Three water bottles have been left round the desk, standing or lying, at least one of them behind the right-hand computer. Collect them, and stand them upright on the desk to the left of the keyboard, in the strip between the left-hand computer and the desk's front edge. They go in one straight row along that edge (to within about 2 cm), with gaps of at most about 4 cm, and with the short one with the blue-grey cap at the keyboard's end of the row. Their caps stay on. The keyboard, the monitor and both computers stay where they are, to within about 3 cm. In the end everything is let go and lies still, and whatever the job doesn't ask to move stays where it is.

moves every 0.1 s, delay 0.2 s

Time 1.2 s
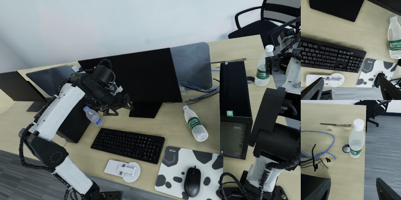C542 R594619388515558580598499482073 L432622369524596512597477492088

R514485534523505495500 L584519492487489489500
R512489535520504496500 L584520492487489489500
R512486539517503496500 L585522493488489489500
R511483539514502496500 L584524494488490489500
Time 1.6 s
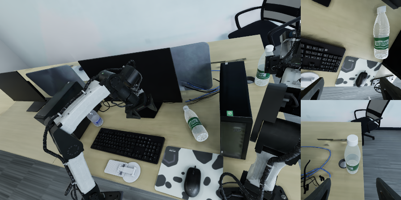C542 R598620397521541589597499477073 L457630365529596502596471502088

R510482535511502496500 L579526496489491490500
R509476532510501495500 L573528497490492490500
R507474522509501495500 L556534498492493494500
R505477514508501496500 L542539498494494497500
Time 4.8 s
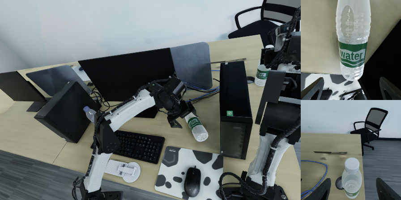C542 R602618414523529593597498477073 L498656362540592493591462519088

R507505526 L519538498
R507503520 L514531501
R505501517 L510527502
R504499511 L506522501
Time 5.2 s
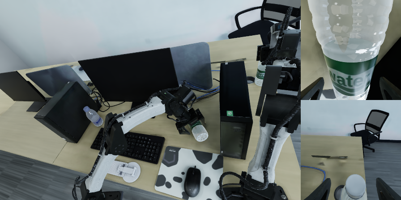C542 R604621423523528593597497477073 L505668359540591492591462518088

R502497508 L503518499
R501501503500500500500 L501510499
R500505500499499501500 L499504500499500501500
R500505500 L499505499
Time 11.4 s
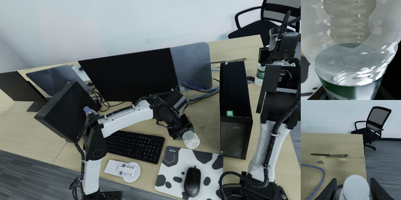C542 R604625425522530593597498478044 L493661346536592488592467521057

R499498500501500500470 L455471520513499494490
R499498500501500499471 L449473521514499494490
R498457499508500495471 L441477521515499495490
R496416498516500490490 L439479524516500496490
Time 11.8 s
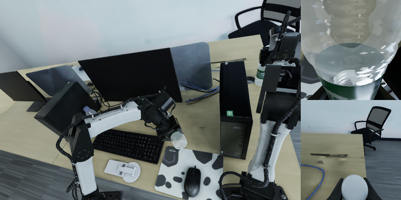C542 R604625425522530593597498478031 L478659348535593492592468522057

R491397492516500490490 L438479526518500497490
R486378487516500489490 L439480527520501497490
R476355483519500488490 L438480528522501498490
R469341479522499487490 L437481529524501499490
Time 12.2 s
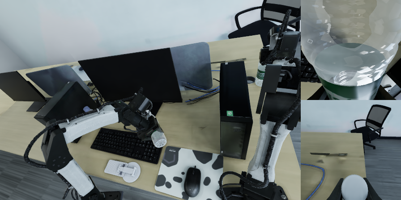C542 R604624424523532592597499477031 L455656354534594502591466523057

R460342476522498489490 L437480532526501499490
R452352475521497491490 L437480533528501500490
R446366472519497493490 L440478533530502499490
R444375469518497494490 L443476531531503499490
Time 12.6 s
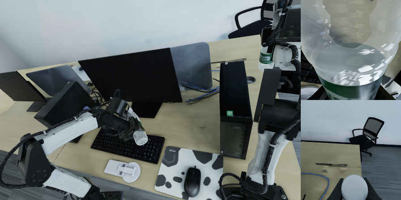C542 R599593420525523594597494475031 L432654360534593518590463522057

R442381465518497496490 L442475531533503501490
R440381461519496497490 L440474531535503503490
R435384455520496498490 L438473528537503505490
R431387450520495499490 L437471526538503507490
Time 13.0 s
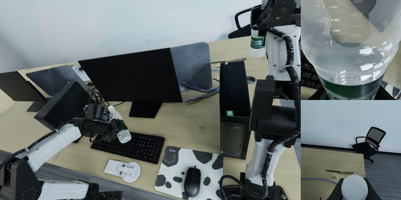C542 R585570416522518596597492479031 L409652367530587539590460519057

R427397445520494501490 L437469522540503510490
R426406441519493503490 L436467519540503512490
R425429441515491504490 L436466513540504515490
R426446443512491505490 L436464510540504518490
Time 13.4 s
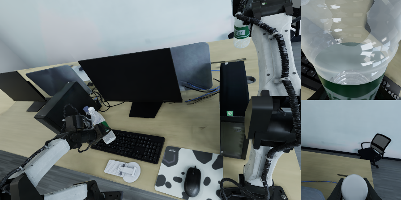C542 R564551410515512598599493485031 L384652370521576562591462516057

R427459443512490506490 L438467504539504520490
R430469445513490507490 L439470499537505521490
R436488450510490507490 L439469495535505523490
R442498455509491507490 L439467494533505525490
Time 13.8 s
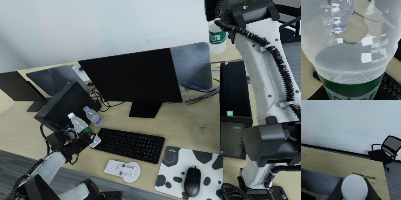C542 R537545399502512599600496499031 L360652368507560580593466517057

R448505462510492507490 L438464496531506528490
R452506467512493508490 L435461497529506531490
R455505471514494509490 L437462500526507532490
R457503475515494510490 L439463502523506532490
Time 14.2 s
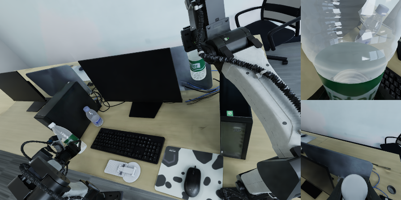C542 R515563388488524596599497513031 L337653363493542591594473520057

R459500478516495512490 L440461507521506531490
R461498482516496513490 L438459509519504529490
R461500487516497513490 L442463510516504527490
R461502492515497514490 L446468510514503525490
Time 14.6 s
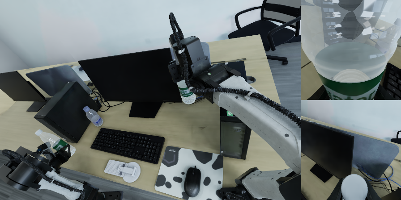C542 R498585382479531593597495524030 L317654362486527595596482519057

R465498494515498515490 L450475509512501522490
R467495495515498516490 L451481508510499520490
R470492498515499516490 L456487507508499518490
R471494499515499516490 L458491507507498517490
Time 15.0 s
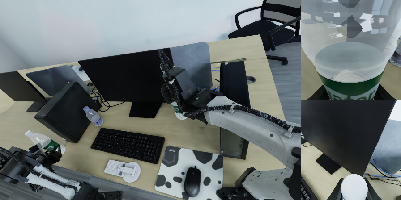C542 R485603378473534590595494530030 L300652366481516597598493520057

R477493501514500515490 L470498506506499515490
R480491501514500516490 L479504505505500513490
R486486503514500515490 L488506503505501512490
R489483503514501515490 L492505504504502513490
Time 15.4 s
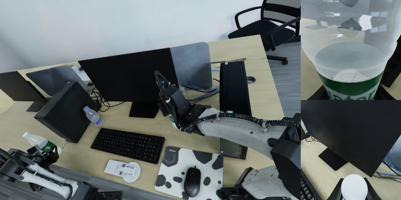C542 R478617377471534590594494533030 L290657368479511597598499522057

R491479504514501515490 L494501503504502513490
R491477504514501515490 L495499503504502512490
R491474504513500514490 L495497503504501512490
R492477502511500513490 L496500502503501510490
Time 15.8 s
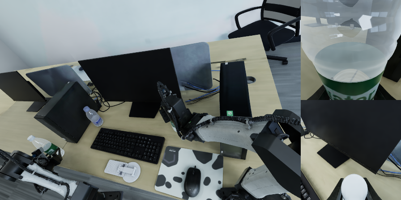C542 R477625377470531590594494533030 L289663368479510597598501521057

R493477501510500511490 L497499502503501507490
R493477500508500510490 L497499502502501505490
R495489498502499504490 L500502500500501499490
R497502495496498498490 L504505499499501493490
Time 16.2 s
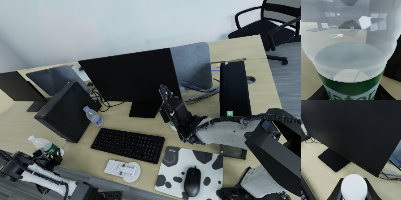C542 R476625378470526592595497532030 L288663369478507597597506521057

R497501495497498498490 L504505499499501493490
R497501495497498499490 L504505499499501493490
R497501495497498499490 L504504499499501494490
R497501495497498499490 L504504499499501494490
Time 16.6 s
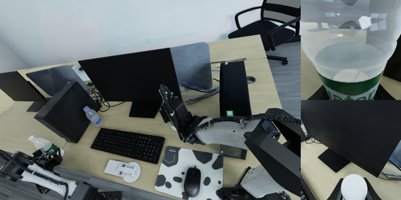C542 R476625378470526592595497532030 L288663369478507597598506521057

R497501495497498499490 L504504499499501495490
R497501495497498499490 L504505499499501495490
R497501495497498499490 L504505499499501495490
R497501496497498499490 L504504499499501495490
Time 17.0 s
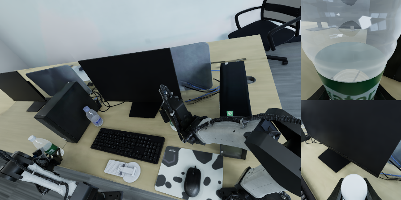C542 R476625378470526592595497532030 L288663369478507597598505521057

R497501496498498499490 L504504499499501495490
R497501497 L504504499499501495490
R497501497 L504504499499501495490
R497501497 L504504499499501495490
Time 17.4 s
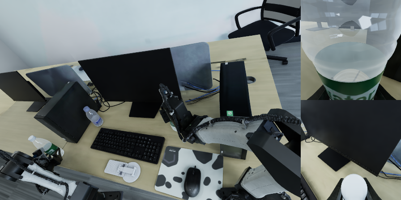C542 R477625377470528591595497532030 L288663369478508597598505521057

R497501497 L504504499500501496490
R497500497 L504504499500501496490
R497500497 L504504499500501496490
R497500498 L504504499500501496490
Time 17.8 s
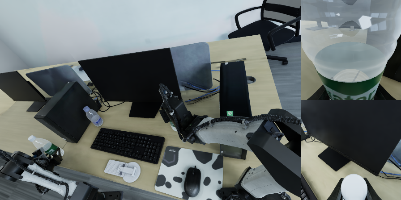C542 R477625377470528591595497532030 L288663369478508597598504521057

R497500498 L504504499500501496490
R497500498 L504504499500501496490
R497500498 L504504499500501496490
R497500498 L504504499500501496490
R497500498499499500537 L504504499500501496534
R497500499499499500537 L504504499500501497534
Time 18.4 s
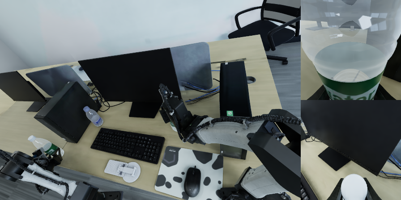C542 R477625377470528591594496533030 L288663369478508597598504521057

R497499499500499501531 L503504500500501498529
R497491502503500503500 L498495501501500504500
R500475499505501506500 L500492490501501507500
R502461495507503508500 L504492479500502508500
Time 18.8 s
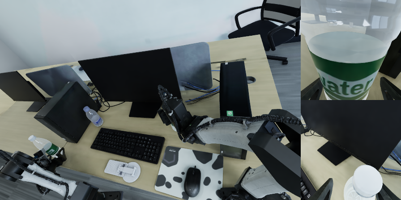C542 R477629376470534589594494534066 L290667368480511597598496521089

R506451488508503509500 L507489467500502508500
R510444484508503509500 L508482462501502511500
R515448488506503508500 L515475469501504513500
R517455491504502506500 L521473478500505514500
